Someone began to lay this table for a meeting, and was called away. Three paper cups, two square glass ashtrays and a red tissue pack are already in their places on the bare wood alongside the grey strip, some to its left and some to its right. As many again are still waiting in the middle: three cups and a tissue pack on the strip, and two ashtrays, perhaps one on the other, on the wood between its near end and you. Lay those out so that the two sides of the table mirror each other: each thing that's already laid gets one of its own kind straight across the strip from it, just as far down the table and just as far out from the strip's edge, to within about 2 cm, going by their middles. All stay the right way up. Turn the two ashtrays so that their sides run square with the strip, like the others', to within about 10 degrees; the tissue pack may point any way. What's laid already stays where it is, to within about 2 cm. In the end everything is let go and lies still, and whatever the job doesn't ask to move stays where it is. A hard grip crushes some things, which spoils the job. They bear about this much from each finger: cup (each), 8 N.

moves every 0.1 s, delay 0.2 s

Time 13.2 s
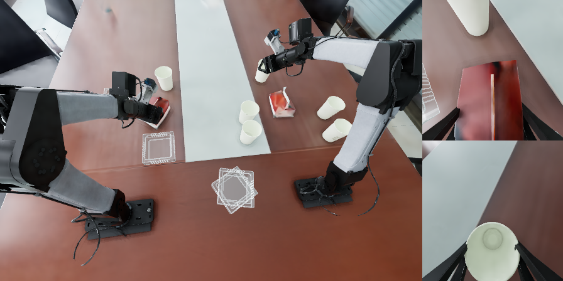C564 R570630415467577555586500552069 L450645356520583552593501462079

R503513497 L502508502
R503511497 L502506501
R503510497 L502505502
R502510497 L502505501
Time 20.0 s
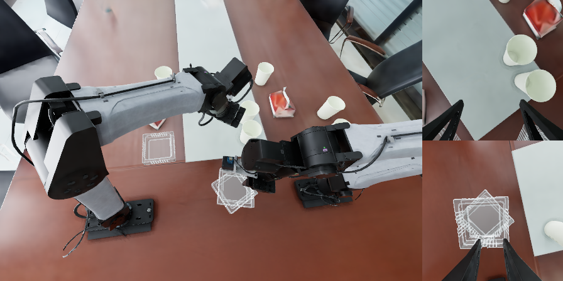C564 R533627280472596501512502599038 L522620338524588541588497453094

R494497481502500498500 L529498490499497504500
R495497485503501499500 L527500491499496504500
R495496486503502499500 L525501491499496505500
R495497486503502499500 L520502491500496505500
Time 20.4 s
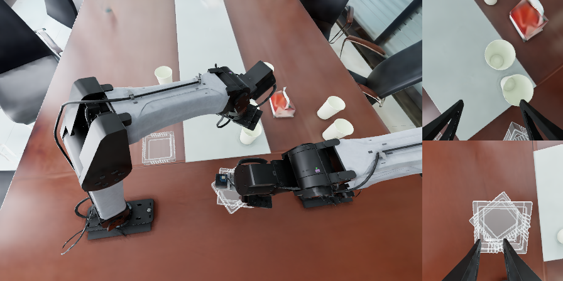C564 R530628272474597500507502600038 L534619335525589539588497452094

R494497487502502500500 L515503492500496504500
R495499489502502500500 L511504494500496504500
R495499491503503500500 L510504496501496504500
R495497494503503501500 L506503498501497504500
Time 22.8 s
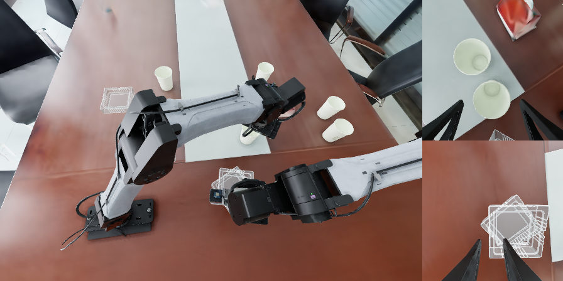C564 R528629265475597503509499600038 L547624331520590539589500455094

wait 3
R500509500499499500500 L500508499
R500517499 L500517500501500501500
R501525499 L499525500
R502531500 L498530499
R501527499 L499526500
R499523499 L501520501
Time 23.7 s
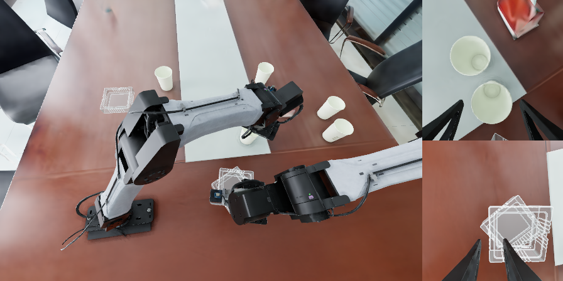C564 R528633265473596503509500600038 L547628331519590539589501455094

R499519499 L501513501
R501518500500499497500 L500510500
R503517500500499496500 L498510499
R505516500500499496500 L498510499
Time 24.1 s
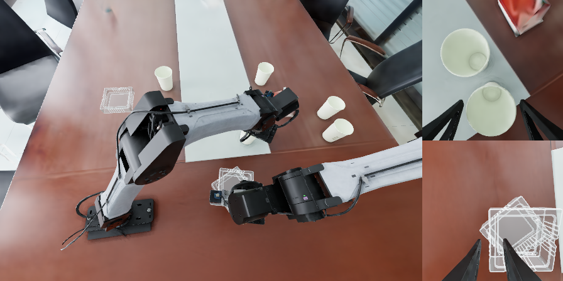C564 R526635265471596502509500600038 L547631331520589540589500455094

R505516501500499496500 L497510499
R505516501500499496500 L497510499
R505514501500499496500 L497510499
R503509500 L498507499
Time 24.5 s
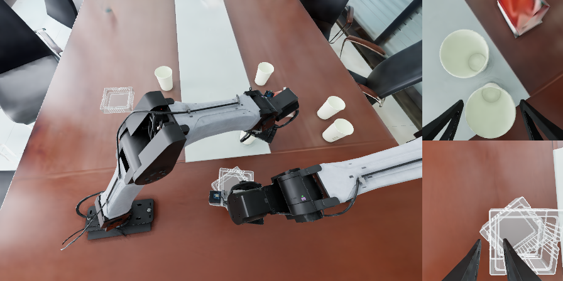C564 R527637265473596502509500600038 L547632332520589540589500455094

R501503500500499499488 L499504500500500501482
R500501500500500500488 L500500500500500500482
R500501500500500500467 L500500500500500500482
R500501500500500500473 L500500500500500500491
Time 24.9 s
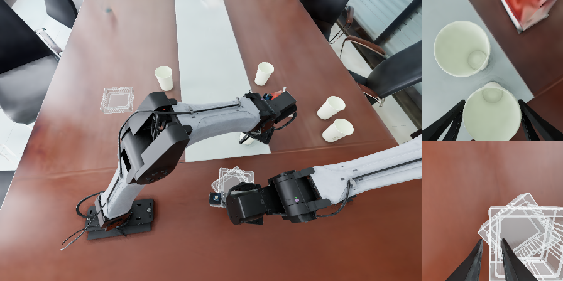C564 R528639265474597502508500600027 L547634331519590540589501455077

R501501500500500500488 L500500500500500500495
R501501500500500500488
R501501499500500500488
R501501500
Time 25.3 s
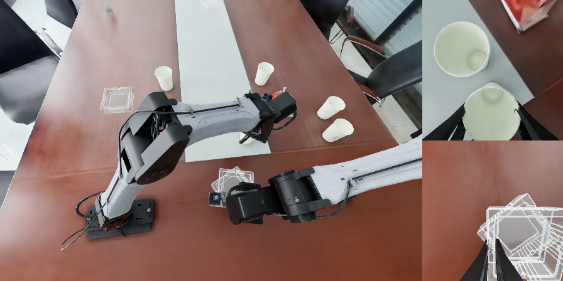C564 R527639265474597503508499600013 L547634331519590540589501455069

R503494500 L498493498
R505487501 L496486497
R513477502 L489476493
R521467504 L482466488
R523466505 L480464486
R521470506 L481463488
R511478505 L488470492501500497500
R505483504 L492479496
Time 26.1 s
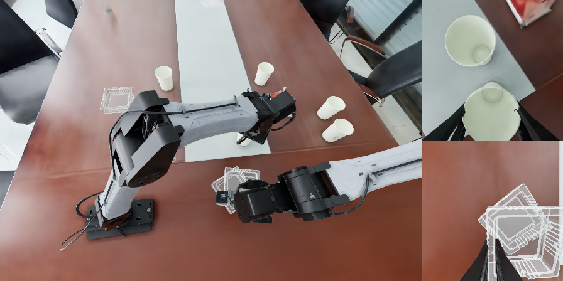C564 R534633265477597501507501600012 L542629328517590539589503455069

R500485503501501503490 L495485497
R498485503501501504490 L496486498
R496484503501501505490 L497486498
R495484503501501505490 L497486498
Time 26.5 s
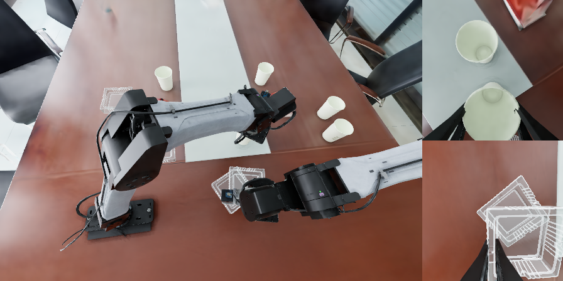C564 R536633266479598501507501600012 L541628327517590539589502455069

R495485503501501505490 L497486498
R495488503501501504490 L498488499
R494492502501501503490 L500493500
R494494502501501503490 L500499500
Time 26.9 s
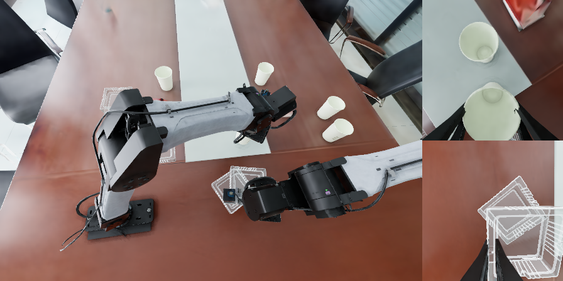C564 R537631266477597500507501600012 L541624327519590540589502455069

R495496501 L500503500
R497498501 L501503500
R497498500 L501503500
R497498499 L501503500
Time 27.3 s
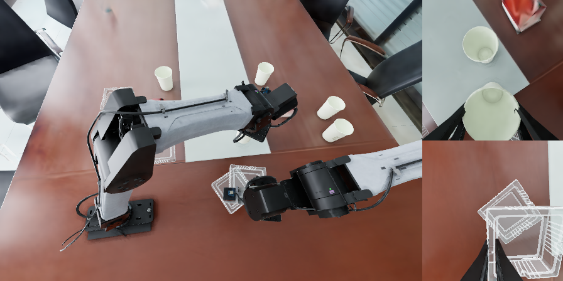C564 R536630266476597502507500600012 L540623327519590540589501455069

R498499499 L501503500
R498499499 L501503500
L501502500
L501502500
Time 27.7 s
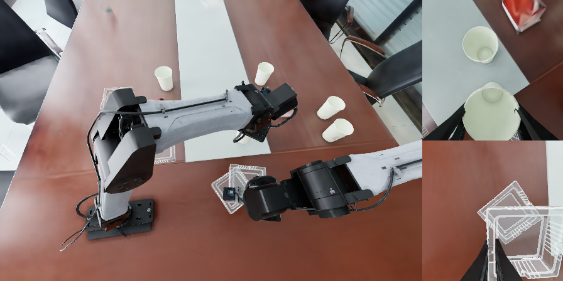C564 R535629266475597502508500600012 L540623327519590540589501455069

L501502500
L501502500
L501502500
L501502500
L501502500
L501502500
hold
L496500499
L492497497
L482496493500499500500
L474492489
L469484487502497497500
L470477489503495495500
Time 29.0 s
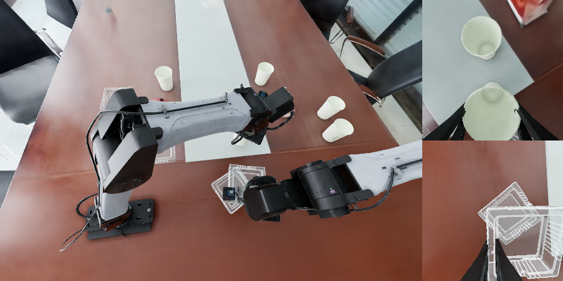C564 R535629266474597502508500600012 L536628324515592537589504455069

L470478490504494494500
L468483490504493495500
L466487490503493497500
L466487492504492497500
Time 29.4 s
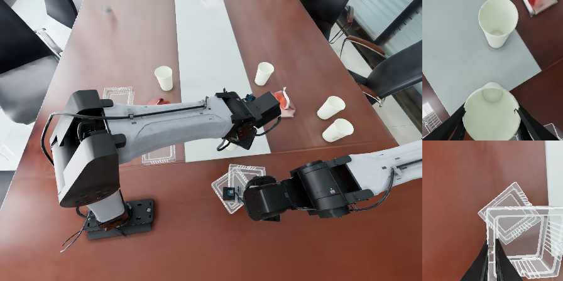C564 R535629266474597502508500600012 L526625319515591538591502458069

L466487493504492497500
L463488493504492498500
L463489493504492498500
L462490493504491498500
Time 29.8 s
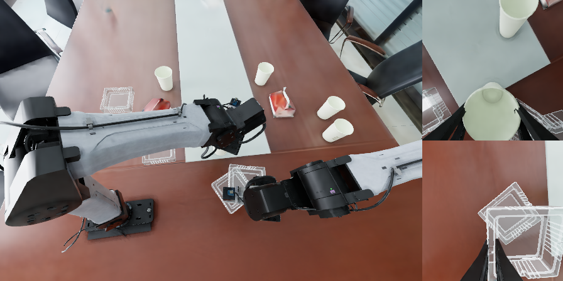C564 R535629266474597502508500600012 L516624314514591538593501464069

R502499503 L461491493504491499500
R503498505 L460492493504492499500
R509497512500503500490 L458493494504492500500
R514498519501506499490 L457494494503492500500
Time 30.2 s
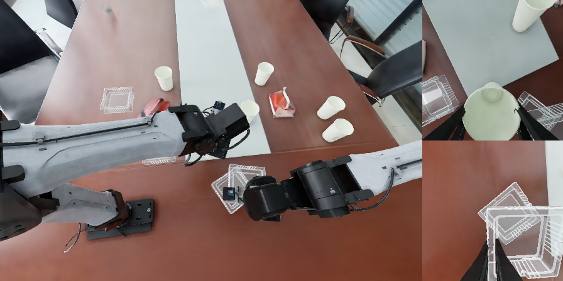C564 R535629266474597501508501600012 L506623310513591540595500470069

R521502527501511498490 L457494495503492501500
R527508532501516496490 L457495494503492501500
R531512534501519494490 L456496494503492502500
R531512535502520494490 L455497494503492502500
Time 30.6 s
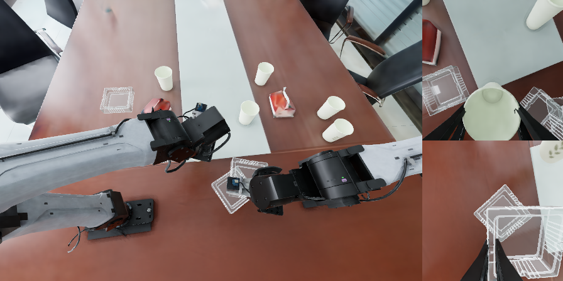C564 R537626272470595503517502599012 L494622308511590541597499476069

R529511534502520495490 L455498495502492502500
R529511533502521495490 L455498496502492502500
R530511533501521495490 L455499496502493503500
R530512533501521495490 L455499495502494503500
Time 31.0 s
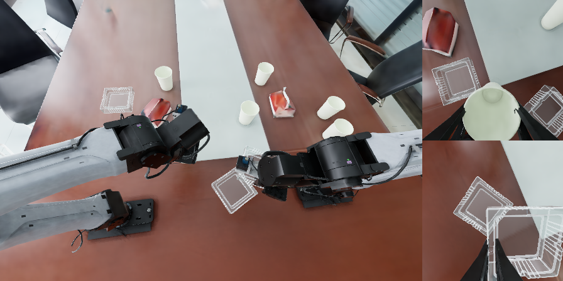C564 R544626283472596509537502593012 L482621306509590543599498484069

R531513533501521495490 L455500495501495503500
R531513533501521494490 L456500495501495503500
R531513532501520494490 L457501496500496503500
R530513532501520494490 L459502494499497504500
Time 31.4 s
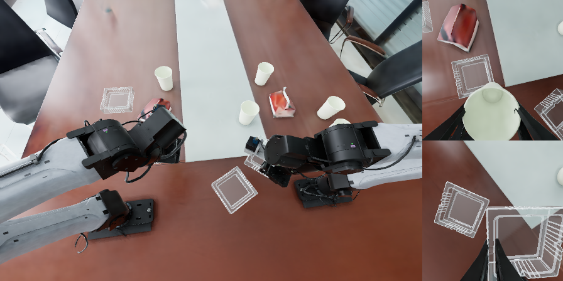C564 R550627293475596515557502582012 L469621306505589545600498494069

R531514530501520494490 L459503495499498504500
R531514530501520494490 L461503494499499503500
R531514529500520494490 L461504495499500503500
R531514530500520494490 L463503495499501503500
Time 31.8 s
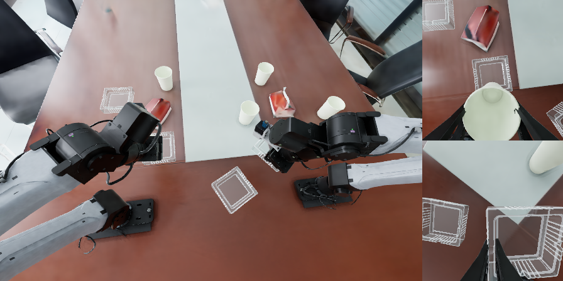C564 R557628303479596520573501568012 L456620306500589546600499503069

R531515529500519494490 L465504496498502502500
R530516528500519494490 L467504497498502502500
R529516527500519495490 L468504498499503502500
R527517528500519495490 L470505499499504502500
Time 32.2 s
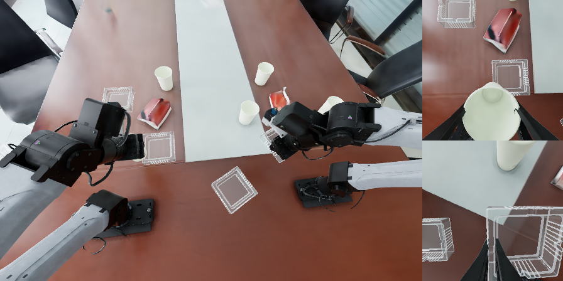C564 R564630314486596524586500550012 L442620306495589546599499512069

R527519528499519495490 L471504500500504501500
R527522527498519494490 L472504502501504501500
R524524523498517494490 L472505505502504501500
R522524519498515495490 L472507506502504501500
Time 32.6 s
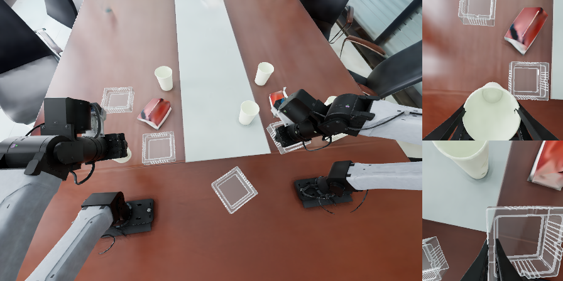C564 R571632324491596527595500531012 L430622305491590543598501519069

R518523514498512495490 L475508507502505501500
R517523511498509496490 L478508508503506501500
R514524508498506496490 L484508508504507501500
R514525506498504496490 L487507508505506502500
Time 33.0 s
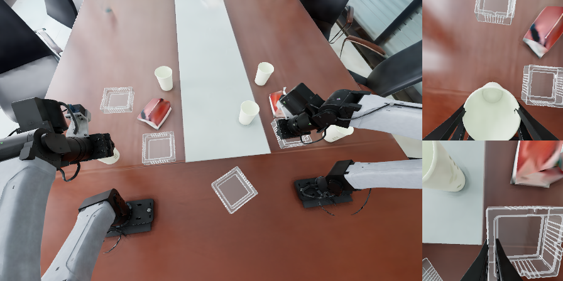C564 R575636330496596528599499517012 L420625305490591540597501523069

R511526502498502495490 L490508507505506502500
R509525500498500495490 L492508507505505502500
R508522497497499495490 L494506507504505502500
R508519497497499495490 L497506506504504502500
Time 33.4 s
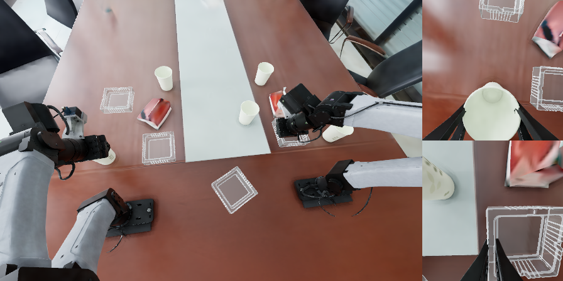C564 R576640332497596529599499513012 L415629306490591540598501522069

R509517497497499495490 L498505506504504501500
R510517495497499495490 L499507504504503501500
R510517494497499495490 L499505504503503501500
R510515493497499495490 L500505504503503501500
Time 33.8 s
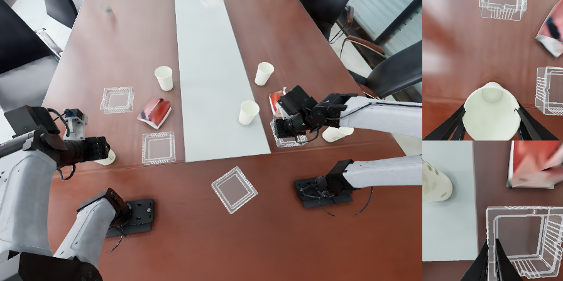C564 R576642333497596529599500513012 L414632306491591541598501520069

R510514494497499495490 L500504504503502501500
R510513494497499495490 L500503504503502501500
R510513494496499495490 L500502503503502501500
R510513493496499495490 L500500503503502501500
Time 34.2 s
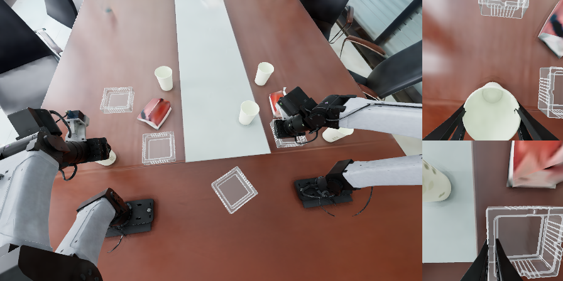C564 R576643333496595530599500513012 L414634306491591541598501520069

R509511494497500495490 L501499503503502501500
R506507495498500496490 L501499502503502501500
R504503498 L501499502503502500500
R502501499 L501499502503502500500
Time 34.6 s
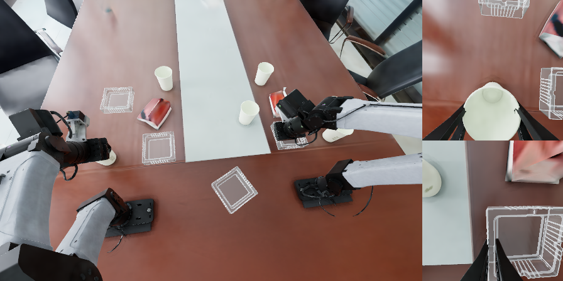C564 R578646332500596527599497513012 L414634307490591541598501520069

L500498502
L500498502
hold
hold
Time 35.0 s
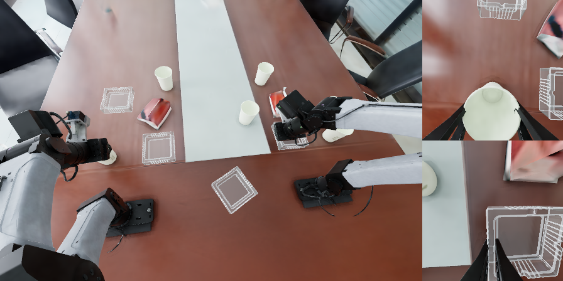C564 R578646332501596527599496513012 L414634307491589544598501518069

hold
hold
hold
hold
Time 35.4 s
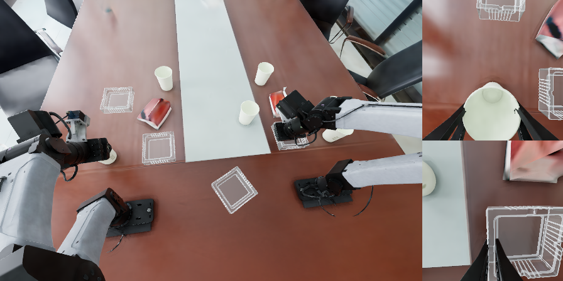C564 R579646332501596527599495513012 L414633307491589544598501518069

hold
R500499500500500500527 L500500500499500500519
R500499500500500501527 L500500500499500500519
R499494497500500501521 L500490500500500500511
R498488492 L500481499
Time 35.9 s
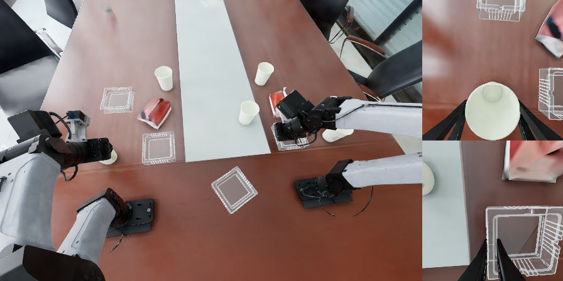C564 R579646332502596528599494513037 L414633307491589544598501518087

R498477487 L501468500
R499468483 L501459500
R497469483 L509467500
R497475482498500502500 L517478500
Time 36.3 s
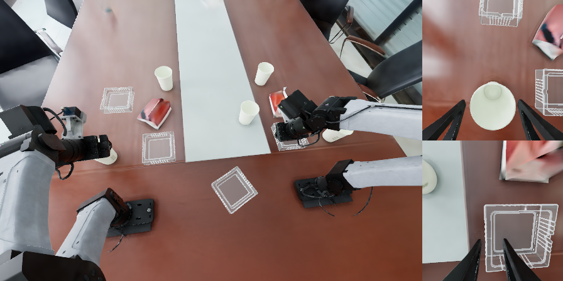C564 R579641330502596529599494514037 L414626308490588546598502518087

R493484478497498501500 L528489501497502498500
R489487475498497501500 L530491503497501499500
R484489474499496502500 L530491506499501500500
R482490475500496503500 L528490508500501501500
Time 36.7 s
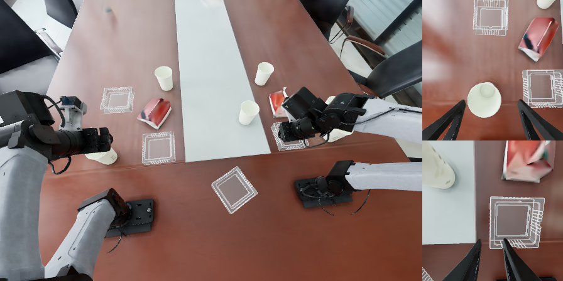C564 R577635325500596529598494518037 L422621310495589546599500511087

R480491477501496504500 L527491510501501501500
R479492478501496504500 L527490511502501501500
R478493478501496505500 L527491512502501501500
R477494479501496505500 L526491514503501502500
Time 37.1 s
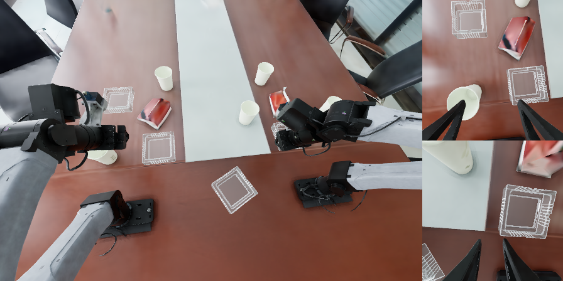C564 R571633317497595531596494527037 L434619313500589546600499501087

R477495479501496505500 L526490517504501502500
R477496479501496505500 L526491518505501501500
R476497480501496504500 L527490520505502501500
R475498480501496504500 L528490520506502501500
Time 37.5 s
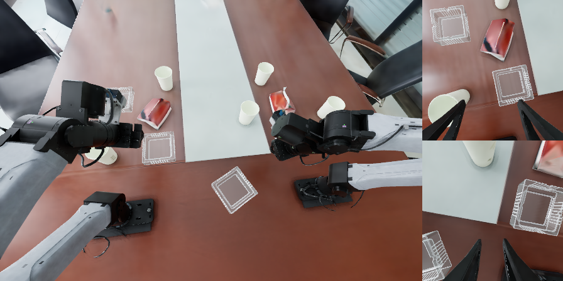C564 R565632310492594532594496535037 L445619316504589546600499492087

R474498480501496504500 L529488521506502501500
R473498480501496505500 L530488521507503501500
R473498480501496505500 L530489522507503500500
R473499480501496506500 L530490522507503500500
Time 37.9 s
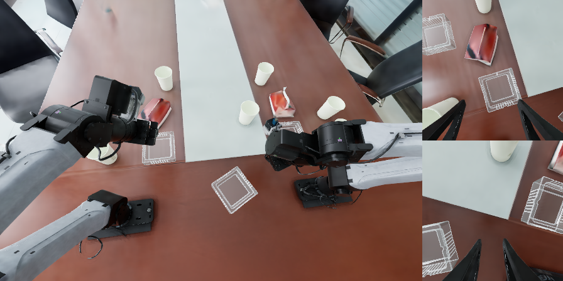C564 R559633304489594534590495543037 L456619319508588546599500483087

R473499480501495506500 L531490522506503500507
R472499479501495506500 L532489522506504500507
R473499481500496505500 L533489522507504500500
R474499482500496505500 L533489521507504499500
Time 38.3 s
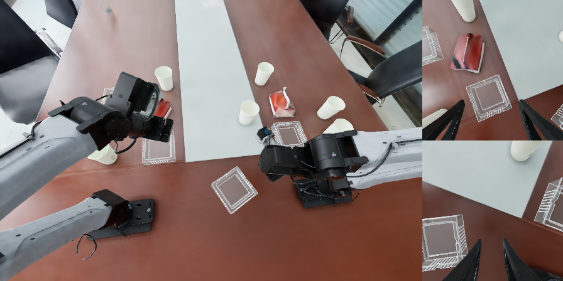C564 R553634297484592535586496550037 L467618323512587547597500475093

R478499485500497505500 L534490521507505499500
R481499486500497505500 L534490522506505499500
R483499487499498504500 L535490522506505499500
R483500488499498504500 L536491521506506499500
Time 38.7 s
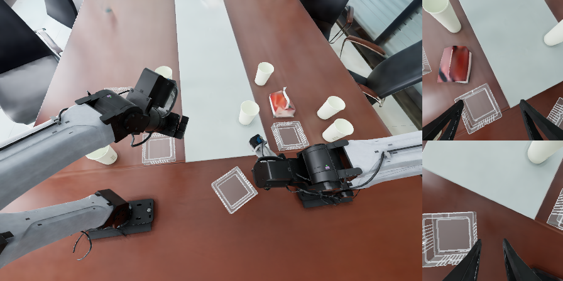C564 R547634293480591535583497555037 L478618328517586548594499466093

R483501488499499503500 L537491520506506499500
R483501487499499503500 L537492520506507499500
R484502487499500503500 L538492520506507499500
R485502488498501503500 L538492520506508499500
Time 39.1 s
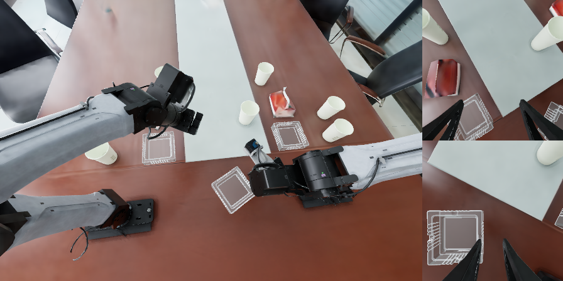C564 R543635290478591535582497557037 L489618332522585548591499459093

R488503491498501503500 L539492519506508499500
R490503493498501502500 L539493518506509499500
R492501495498501502500 L540494518505509499500
R494500495 L540494517505509499500
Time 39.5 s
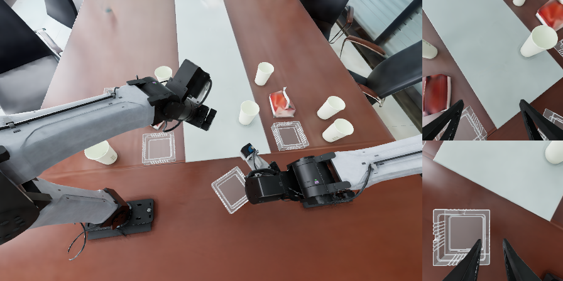C564 R541636288477591535582498558037 L500617337527583548588500452093

R494499495 L541495517505509499500
R494499496 L541495516504510498500
R494499496 L541496516504510498500
R496499496 L542497515504510498500
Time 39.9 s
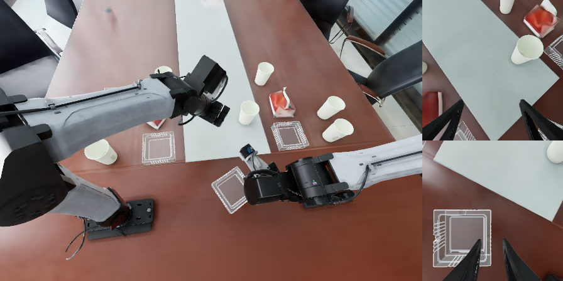C564 R540637287477591535582498558037 L511617341531582548583501444093

R498500497 L542497514504510498500
R499500498 L542498514504510498500
L542498514504510498500
L542500514504510498500
